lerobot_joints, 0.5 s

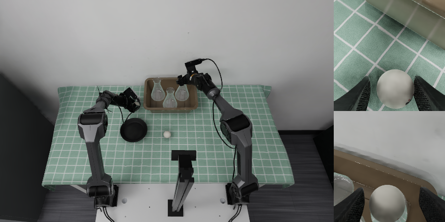R joints 23 123 -107 -1 30 1, 563 -80 177, 69 26 -67, 36 -93 1, 63. L joints 3 128 -84 -55 44 97, 488 203 27, 34 -51 -79, -82 -58 2, 48. Camera -166 30 1013, 52 -1 -85, -1 -100 0
{"right_j1.pos": 22.7, "right_j2.pos": 122.8, "right_j3.pos": -107.2, "right_j4.pos": -1.0, "right_j5.pos": 30.0, "right_j6.pos": 1.1, "right_grip.pos": 63, "left_j1.pos": 3.4, "left_j2.pos": 127.5, "left_j3.pos": -84.2, "left_j4.pos": -55.2, "left_j5.pos": 44.2, "left_j6.pos": 97.0, "left_grip.pos": 48}

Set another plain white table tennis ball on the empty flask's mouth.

{"right_j1.pos": 22.8, "right_j2.pos": 123.4, "right_j3.pos": -106.5, "right_j4.pos": -0.6, "right_j5.pos": 29.9, "right_j6.pos": 0.5, "right_grip.pos": 64, "left_j1.pos": 2.9, "left_j2.pos": 127.6, "left_j3.pos": -84.1, "left_j4.pos": -55.5, "left_j5.pos": 43.4, "left_j6.pos": 97.4, "left_grip.pos": 34}
